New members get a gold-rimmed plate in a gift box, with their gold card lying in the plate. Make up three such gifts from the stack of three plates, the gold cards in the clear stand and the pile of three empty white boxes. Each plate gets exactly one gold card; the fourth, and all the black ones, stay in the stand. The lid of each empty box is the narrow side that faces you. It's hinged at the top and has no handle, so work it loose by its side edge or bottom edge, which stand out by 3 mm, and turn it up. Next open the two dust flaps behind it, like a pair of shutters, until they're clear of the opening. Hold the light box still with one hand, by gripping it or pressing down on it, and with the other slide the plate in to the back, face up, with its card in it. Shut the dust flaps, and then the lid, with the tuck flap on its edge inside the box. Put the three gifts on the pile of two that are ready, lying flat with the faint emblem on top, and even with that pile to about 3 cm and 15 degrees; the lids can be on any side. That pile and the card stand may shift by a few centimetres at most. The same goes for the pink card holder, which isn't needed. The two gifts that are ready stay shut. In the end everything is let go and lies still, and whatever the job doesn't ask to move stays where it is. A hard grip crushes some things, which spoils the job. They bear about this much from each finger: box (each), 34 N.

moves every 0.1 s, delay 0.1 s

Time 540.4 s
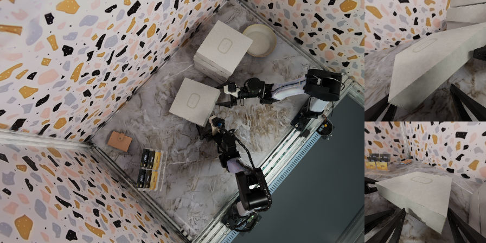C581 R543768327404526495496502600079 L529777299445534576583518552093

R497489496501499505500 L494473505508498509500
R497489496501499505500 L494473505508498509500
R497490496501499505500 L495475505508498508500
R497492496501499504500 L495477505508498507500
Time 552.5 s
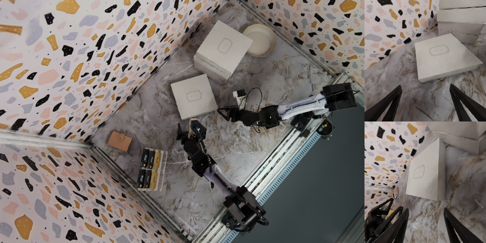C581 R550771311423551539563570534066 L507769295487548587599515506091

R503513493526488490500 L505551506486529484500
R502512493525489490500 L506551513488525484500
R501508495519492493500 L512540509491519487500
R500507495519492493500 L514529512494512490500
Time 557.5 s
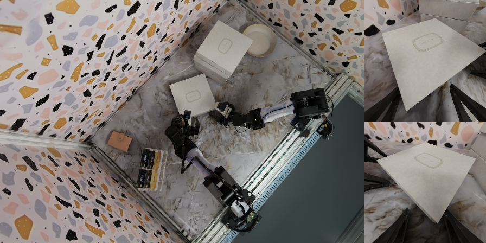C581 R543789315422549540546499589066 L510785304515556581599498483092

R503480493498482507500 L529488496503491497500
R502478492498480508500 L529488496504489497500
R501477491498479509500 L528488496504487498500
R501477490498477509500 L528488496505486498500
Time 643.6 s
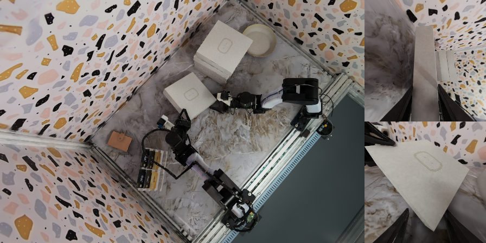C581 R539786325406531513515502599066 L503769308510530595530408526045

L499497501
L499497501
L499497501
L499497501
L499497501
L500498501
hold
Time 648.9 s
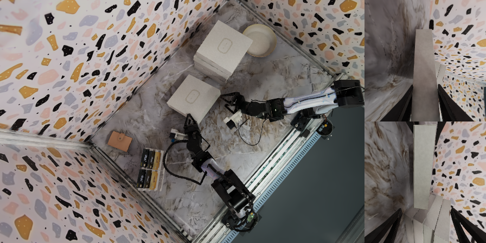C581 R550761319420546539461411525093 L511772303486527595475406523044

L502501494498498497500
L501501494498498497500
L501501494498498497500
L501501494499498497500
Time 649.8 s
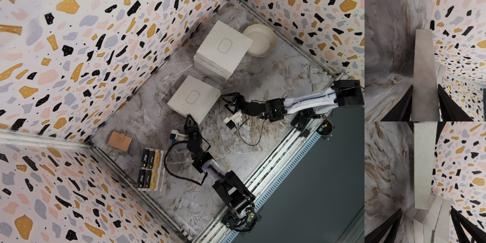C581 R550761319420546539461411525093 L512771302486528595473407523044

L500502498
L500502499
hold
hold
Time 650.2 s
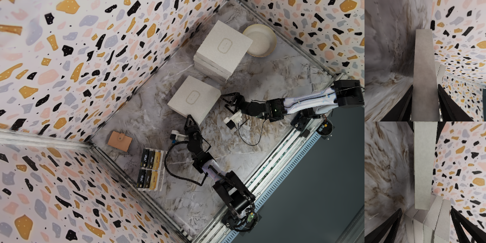C581 R550761319420546539461411525093 L512771302486528595472407523044

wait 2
R498501501499501500495 L501503499499500499500
R497503501499501500495 L501504499
R495505502499501501494 L501505499498500498500
R493507503499502501494 L501506499497500498500
R492508503499502501494 L501506499497500498500
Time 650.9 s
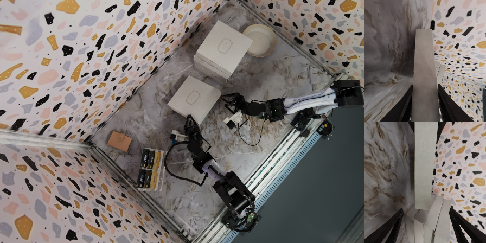C581 R550762319420546539461411525085 L512771301486528595472407523044

R492507504499503501494 L501506499497500498500
R491504505499503502494 L501506499497500498500
R490502505498503503494 L501505499497500498500
R489501505498503503494 L501506499498500498500
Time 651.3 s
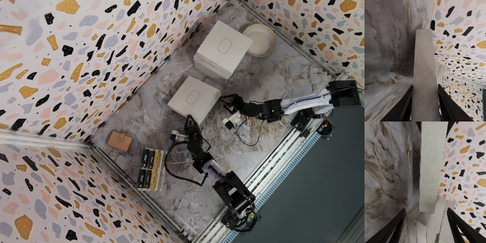C581 R550765319421548539459412525077 L512771301486528595472407523044

R488500505498503504494 L500506499
R487499505499503504494 L500506499
R486498506499504505494 L501506499
R485497506498504505494 L501505500
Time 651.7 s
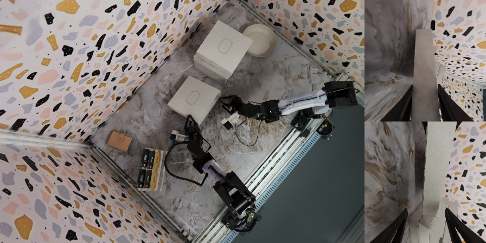C581 R549768319422548539459412525069 L512771301486528595472407523044

R485497507498504505494 L501505500
R487495507498504505494 L500505499
R490494507499503504495 L500505499
R491493507499503504500 L501505500
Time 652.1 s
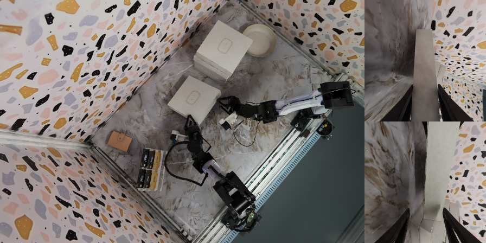C581 R547769319422548539460412526061 L512771301486528595471407524044

R491492507499503504500 L501504500
R492493507499503504500 L501504500
R492493507499503504500 L500504499
R493494506499503503500 L501504500
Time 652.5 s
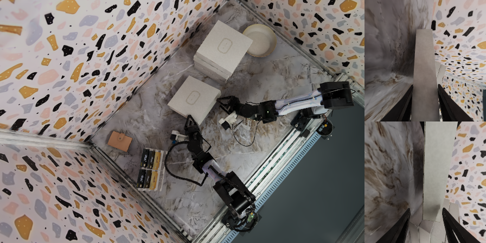C581 R546768320421547540462412527061 L512771301486529595471407524044

R496496504 L500504500
R498499501 L501504500
L500503500
L500503500
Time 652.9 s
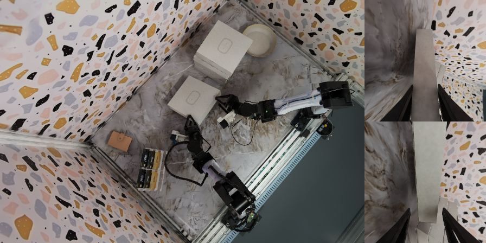C581 R545767321421545541464411528061 L512772301486529595471407524044

L500503500
L500503500
L501503500
L500503500
L500503500
R499500501 L500503499
R498500502 L501502499
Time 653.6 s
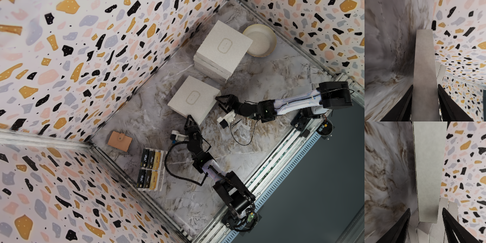C581 R545767321421545541464411528061 L512772301486529595471407524044

R496500502
R496501503
R496501503
R497501503
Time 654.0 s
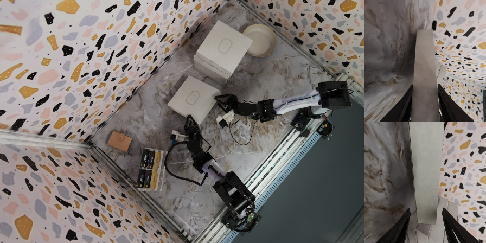C581 R544767322421545542464411529061 L512772301486529595471407524044

R497501501
R497501500
R498501499
R498501499
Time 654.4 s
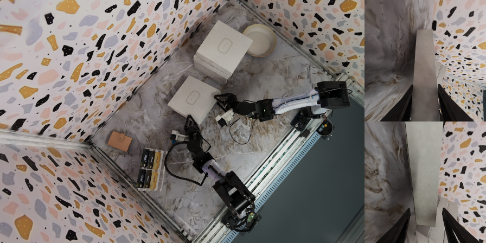C581 R543767322422545543465411529061 L512772301486529595471407524044

hold
hold
hold
hold
hold
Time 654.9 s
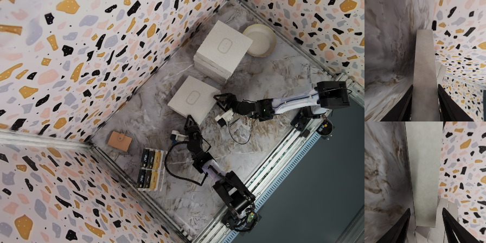C581 R543767322421545542464411529061 L512772301486529595471407524044

hold
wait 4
R500502501
R500503501
R500503501
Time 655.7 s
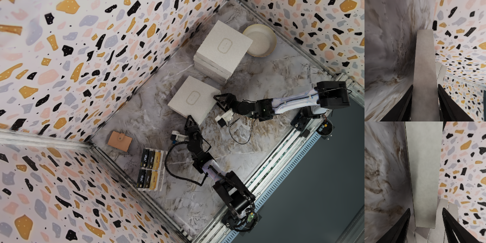C581 R543768322421546541463411528061 L512772301486529595471408524044

hold
hold
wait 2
R500499500500500501495
R500499500500500501495
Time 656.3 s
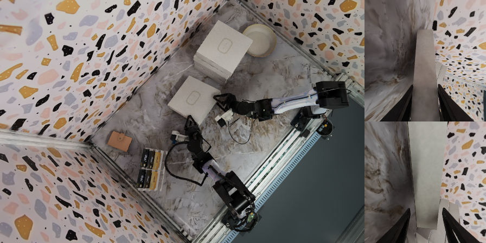C581 R543768322421546541463411528059 L512772301486529595471408524044

R500499500500500501495
R500500500500500500495
R501501500500500500495
R501501500500500500495
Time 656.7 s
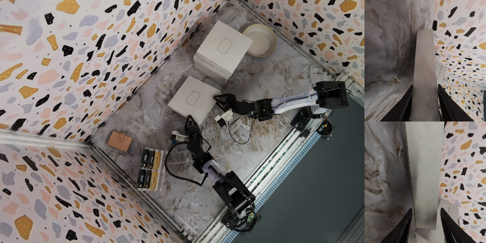C581 R542768322421545541464411528052 L512772301486529595471408524044

R501501500500500500495
R501502500500500499495
R501502500500500499495
R501502500500500499495
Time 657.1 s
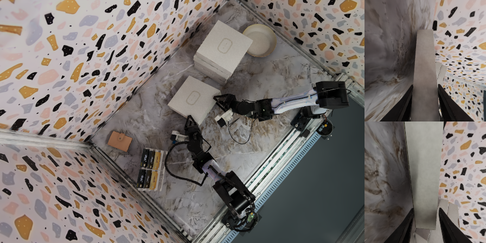C581 R542768322421545541464411528046 L512773301486529595471408524044

R501501500500500500495
R501500500500500500495
R501500500500500500495
R501500500500500500495
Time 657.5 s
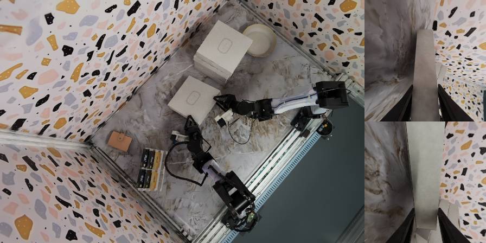C581 R542768322421545541464411528045 L512773301486529595470408524044

R501500500500500500509
hold
hold
hold
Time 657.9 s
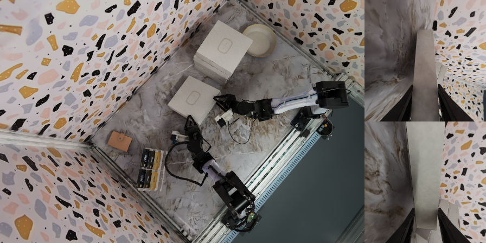C581 R542768322421545541464411528045 L512773301486529595470408524044

hold
R501500500499500498500
R501500500499500497500
R501500500498500496500
R501500500497500495500
R502500500496500494500
R502499500496500494500
R502499500495500493500
R502499500495500493500
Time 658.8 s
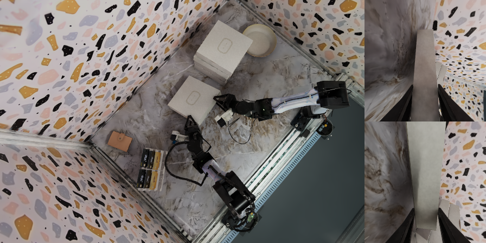C581 R542768322423549540460413529045 L512773301486530595470408525044

R503499500495500493500
R503499500494500493500
R503499500494500492500
R503499500494500492500
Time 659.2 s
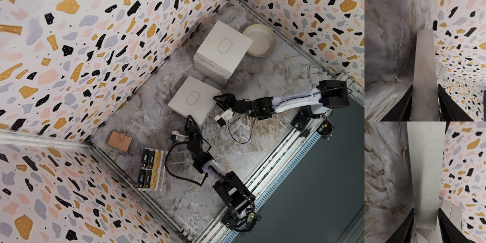C581 R543768322425554538456416532045 L512773301486530595470408525044

R503499500494500491500
R503499500493500491500
R503498500493500491500
R504499500493501491500
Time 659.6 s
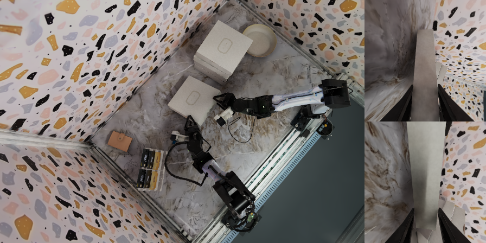C581 R543768322429561535450421536046 L512773301486530595470408525044

R504498499493501491500
R504498499493501491500
R503498499493501491500
R503499499493500491500
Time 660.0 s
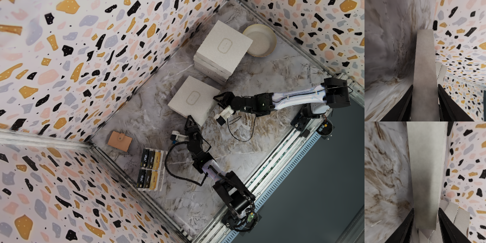C581 R543767321433568531445427540046 L512773301487530595470408525044

R502499500494500491500
R502499500494501491500
R501499500494501491500
R501499500494501492500
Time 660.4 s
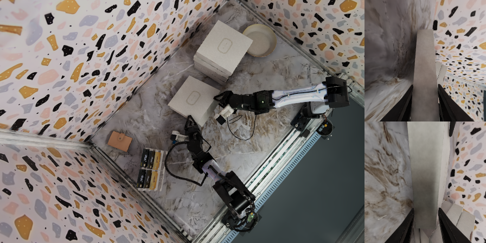C581 R544767321438574527439434544046 L512773301487530595470408525044

R501499500494501492500
R501499501494501492500
R501499501494501491500
R501499501494501491500
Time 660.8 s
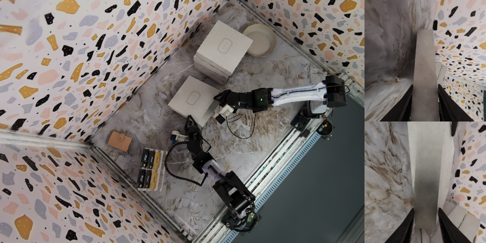C581 R544766321444579523435440547046 L512773301487530595470408525044

R501500501495501492500
R501500501496501494500
R500500501497501496500
R500501501498501497500
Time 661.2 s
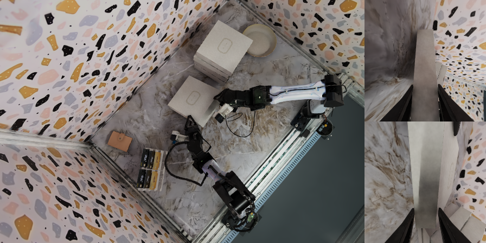C581 R544766321448583520432445549046 L512773301487530595470408525044

R500501501499501498500
hold
R500501502
R500501502
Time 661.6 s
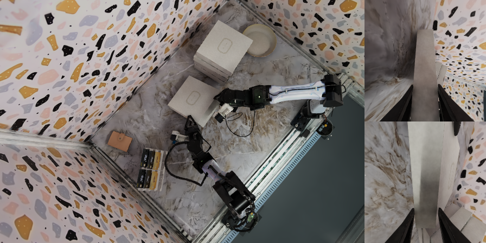C581 R544766321449584519431447549046 L512773301487530595470408525044

hold
hold
hold
hold
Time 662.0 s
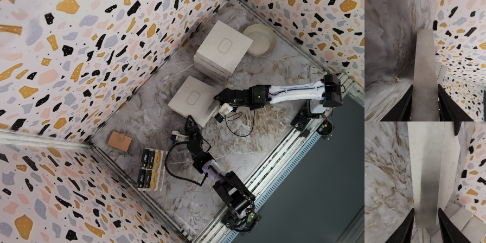C581 R544766321449584519431447549045 L512773301486530595471408525044

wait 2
R500501501500501500524
R500501501500501500524
R499500500500500500515
R499496496
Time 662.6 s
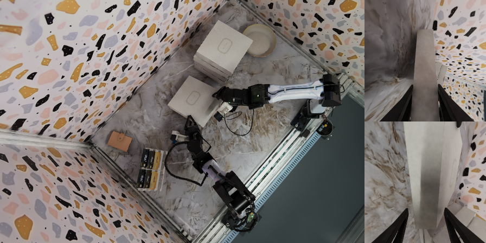C581 R545767322451585520432448551069 L512773301486530595471408525044

R499496495
R499496495
R501494495
R503491496
R507487495
R511482494
R518477493
R525473492
R527478493
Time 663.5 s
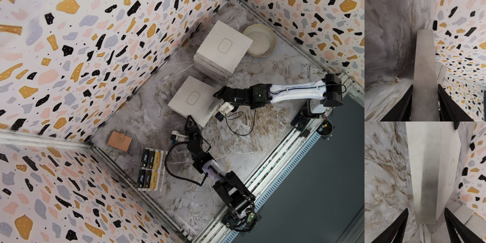C581 R546762321449584520432447551069 L512773301486530595471408525044

R527489494
R524499495500500497500
R521503496500500496500
R520502496500500497500
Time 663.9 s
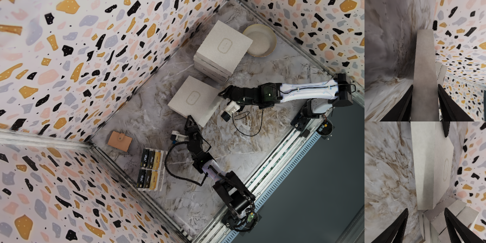C581 R551759320448583520433446551069 L512773301486530595471408525044

R519498497
R520497496
R516497496
R513499497
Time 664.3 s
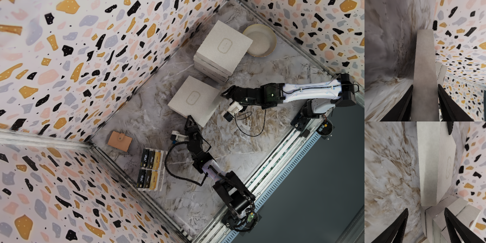C581 R554758320448583520433446551069 L512773301486530595471408525044

R511501497
R511502498
R511502498
R511502498
R509501498
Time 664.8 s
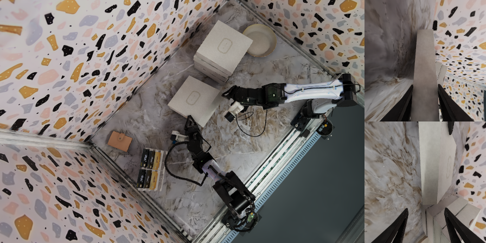C581 R555758320449584520432447551069 L512773301486530595471408525044

R505500498
R503500499
hold
hold
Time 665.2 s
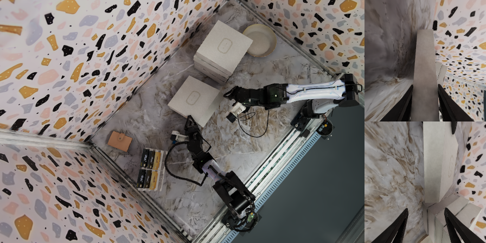C581 R557758319450584519432447551069 L512773301486530595471408525044

hold
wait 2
R503505502494502504500 L500499500500500503500
R506510503487504507500 L501499500500500506500
R507513504481506511500 L502499500501500508500
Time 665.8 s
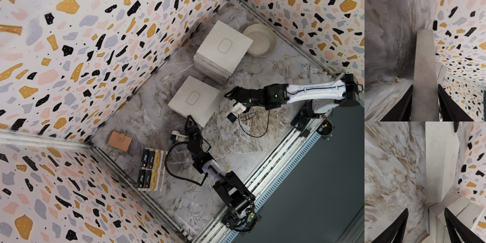C581 R560761319450585518432449553069 L512773301486530595471408525044

R502510505478507515500 L502499499501500510500
R497508504476507518500 L503498500501500512500
R495506501475507520500 L503498500501500513500
R493504501475506520500 L503498500501500513500
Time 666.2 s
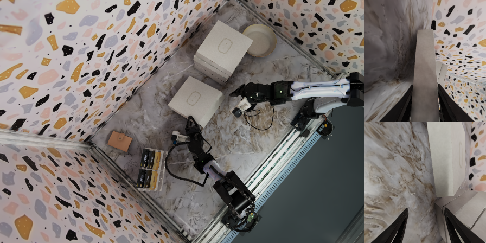C581 R566768322443582506443456569069 L513773300485528595477406524044

R492502500475506521500 L502498500502500513500
R491500501475506522500 L502497500502500513500
R492500501475506522500 L502497500502500513500
R492498501476506522500 L502497500502500513500
